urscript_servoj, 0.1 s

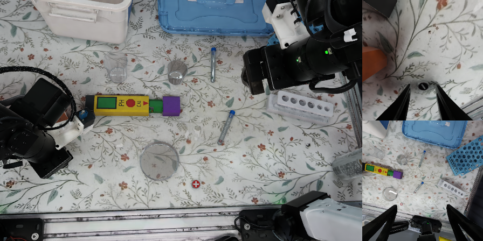R joints 21 74 82 -78 3 7, 254 -217 243, 33 8 -94, 24 -97 0, 93. L joints -33 77 33 -42 2 17, 163 193 17, 6 -8 -100, -77 -64 1, 45. Camera -1 3 694, 34 -12 -93, -4 -99 11
servoj([0.3700, 1.2924, 1.4303, -1.3569, 0.0511, 0.1276]) # right
rq_move(0) # right
servoj([-0.5816, 1.3365, 0.5768, -0.7311, 0.0321, 0.3020]) # left
rq_move(131) # left

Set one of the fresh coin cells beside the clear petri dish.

servoj([-0.5816, 1.3365, 0.5765, -0.7302, 0.0321, 0.3020]) # left
rq_move(255) # left
